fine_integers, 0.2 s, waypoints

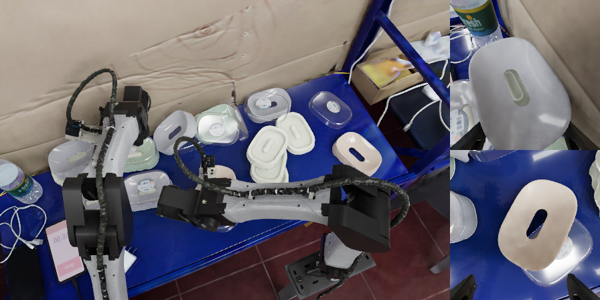R 235 -22 94, 42 -10 -90, -34 -94 -6, 92. L 473 197 101, 31 67 -67, 91 -40 1, 82. Camera -41 45 922, 42 -17 -89, -38 -93 0
23549,-2156,9415,29955,-5536,6859,9246,47326,19740,10051,-21188,-13899,-9493,8207

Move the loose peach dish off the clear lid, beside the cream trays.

23707,-2861,9296,29475,-5454,7126,9320,47301,20899,10428,-20592,-13595,-9731,7504
